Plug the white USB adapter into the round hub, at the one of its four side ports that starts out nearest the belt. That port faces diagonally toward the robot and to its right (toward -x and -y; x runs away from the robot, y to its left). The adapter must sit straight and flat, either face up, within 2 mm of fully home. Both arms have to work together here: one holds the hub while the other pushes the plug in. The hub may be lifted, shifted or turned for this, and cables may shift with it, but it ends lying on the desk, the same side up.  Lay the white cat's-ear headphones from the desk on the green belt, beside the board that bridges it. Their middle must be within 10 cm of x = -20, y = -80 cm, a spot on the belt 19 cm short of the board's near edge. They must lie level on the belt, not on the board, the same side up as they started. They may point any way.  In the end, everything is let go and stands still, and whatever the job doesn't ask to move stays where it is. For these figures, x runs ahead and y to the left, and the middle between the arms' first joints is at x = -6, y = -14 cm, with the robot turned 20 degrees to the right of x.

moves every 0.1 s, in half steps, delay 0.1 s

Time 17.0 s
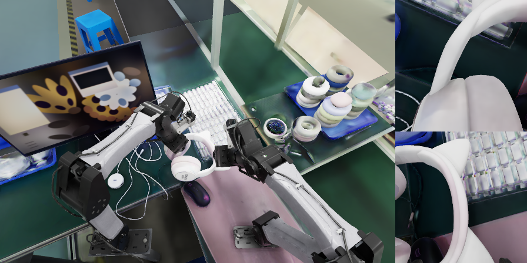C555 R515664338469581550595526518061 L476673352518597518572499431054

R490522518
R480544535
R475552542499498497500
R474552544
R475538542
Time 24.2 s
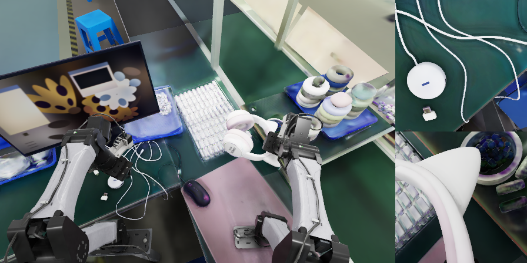C555 R562668352500578563591526468015 L425676326505600508592498461077

R548508459488512504490 L441540461489494507500
R564508454488518504490 L427548454487488506500
R545508460488514504490 L447538463489494507500
R541508461490512505490 L445536464491494508500
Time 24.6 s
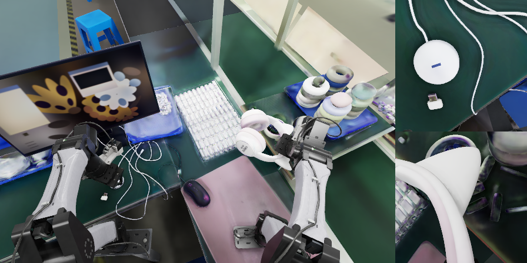C555 R575667348510578562586525456014 L415682321505600504595497470077

R544510458489512507490 L440538460489494509500
R559510450489518509490 L426548450487488508500
R541510459489512507490 L446540460487494508500
R536516464490510509490 L469528473487502506500
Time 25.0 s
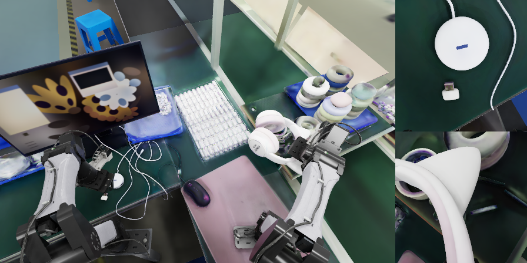C555 R586665343518577561580524445014 L406686316502600503598498478077

R539522460490512511490 L487518483490506505500
R554524453489518513490 L492518485489506502500
R540524463487512513490 L495518484489504501500
R535528465489512513490 L496518482487502500500
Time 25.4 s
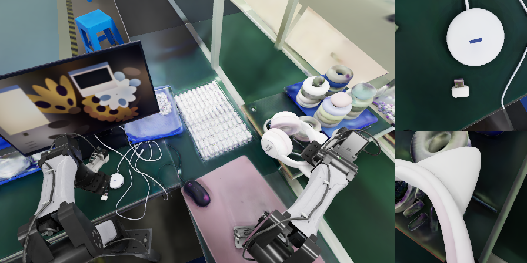C555 R597664337526577559574524437014 L404687316500600503597500477077

R538530462491512514490 L498516482489502501500
R551532454493518515490 L498510489494500500500
R539530465491514514490 L498504493
R537528470494512513490
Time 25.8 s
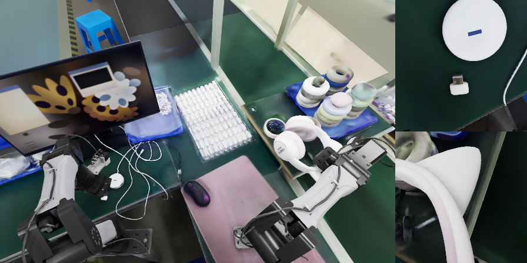C555 R605665332530578555567524430014 L404689314500600499597499476077

R544524471496512511490
R560528459497516509490
R546524469497512508490
R544526471497510508490
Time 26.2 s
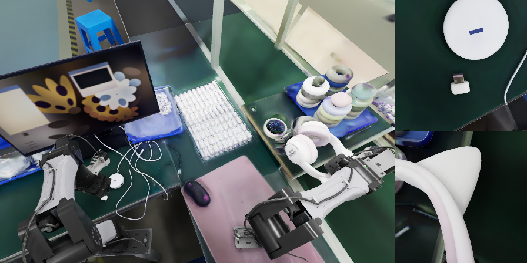C555 R615668325535580549556524421014 L403689314500600498597499476077

R546526469500512506490
R560532459499516508490
R547530467499514508490
R546530471500512506490
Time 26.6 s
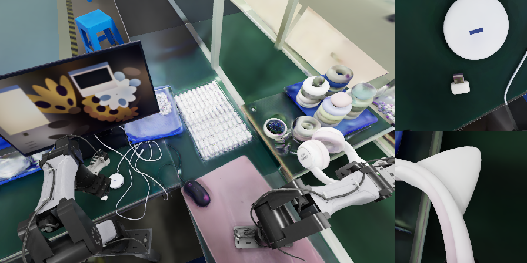C555 R622670319539580546550524417014 L403689314500600498597499476077

R549530468500514506490
R561536457502518507490
R548532464499514508490
R548532465500514506490
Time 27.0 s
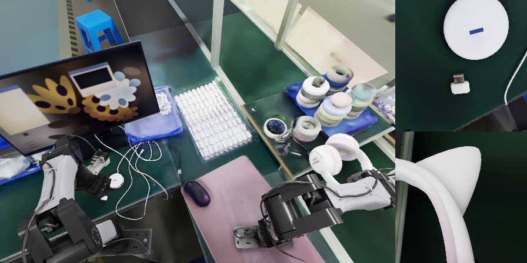C555 R632673312544580541539524411014 L403689314500600498597499476077

R551530467502514507490
R563538456502520507490
R549536462501516509490
R546538465501518509490
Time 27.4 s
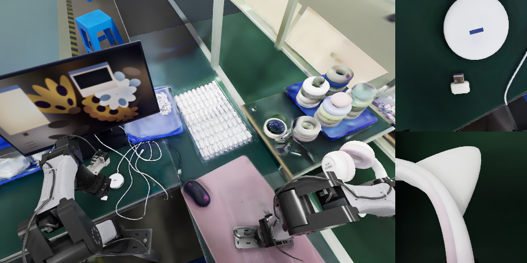C555 R640675306548579538533524409014 L403689314500600498597499476077

R549540462501520509490
R560548453501526509490
R558568446501526509490
R553580448499522508490
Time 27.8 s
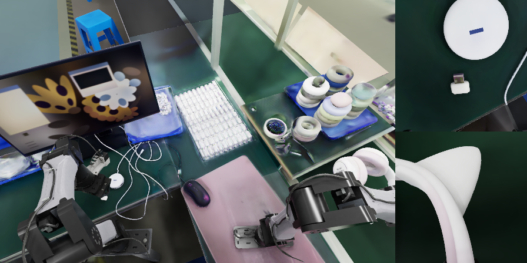C555 R648678300551579535525525406014 L403689314500600498597499476077

R546586452499518508490
R538592458499516508490
R527590465499514508490
R518586472499512508490
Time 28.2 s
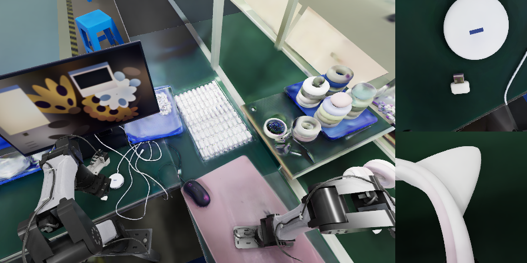C555 R658688293554579530516525405014 L403689314500600498597499476077

R506584477501510511490
R496580482500510513490
R486580485501508515490
R480578489501506517490
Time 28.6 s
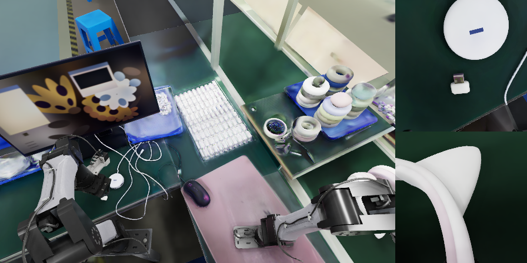C555 R663693290557577528514525404014 L403689314500600498597499476077

R478576490501506517490
R475576494501504517490
R473576493501504517490
R472576495500504519490
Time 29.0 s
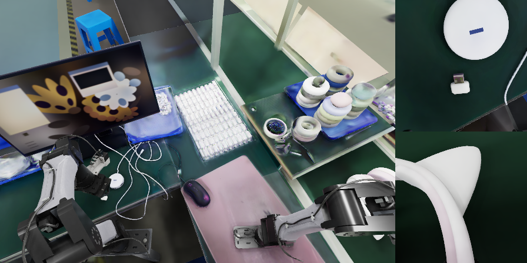C555 R664696289558577528514525404014 L403689314500600498597499476077

R473576493500504519490
R472570495500504519490
R470564494500504519490
R468560495501504517490
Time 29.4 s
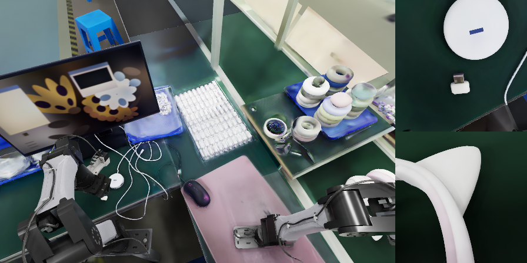C555 R664699289558577528513525404014 L403689314500600498597499476077

R468558495501504517490
R466558495500504519490
R468556495500504519490
R472550495501504517490
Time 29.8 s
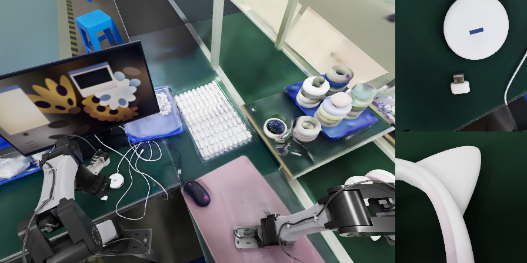C555 R664701289557577528513525404014 L403689314500600498597499476077

R479536495500504513490
R486518497499502508490
R486518497499502508490
R486518497499502508490
R486518497499502508490
R488516498499502508490
R488516498499502508490
R488516498497502508490
R488516498497500508490
R488516498497500508490
